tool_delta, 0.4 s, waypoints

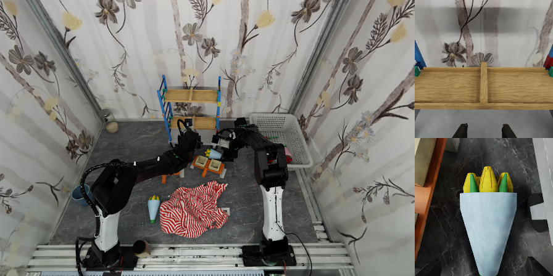R 79 848 585, -54 84 8, 16 1 99, 71. L -77 708 618, 5 27 96, 100 -1 -5, 31. Camera 891, 0 77 63, 100 0 0

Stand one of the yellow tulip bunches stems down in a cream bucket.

R500505526497499502501 L500500500502499501500
